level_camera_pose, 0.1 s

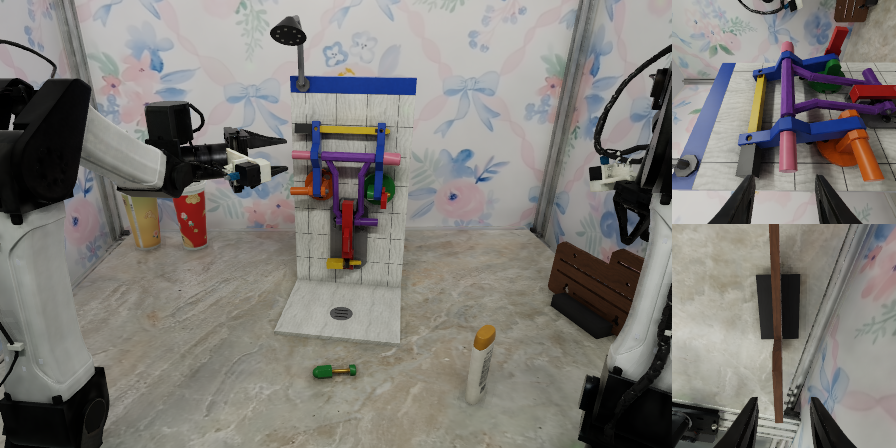R 501 289 629, -1 100 7, 96 -1 29, 37. L -100 185 732, 93 0 37, 0 100 -1, 43. Camera 484, 0 40 92, 100 -1 0
R625572407499600507596499529037 L475546433593500537500600499043

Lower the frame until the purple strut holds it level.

R625573407499600506595499530038
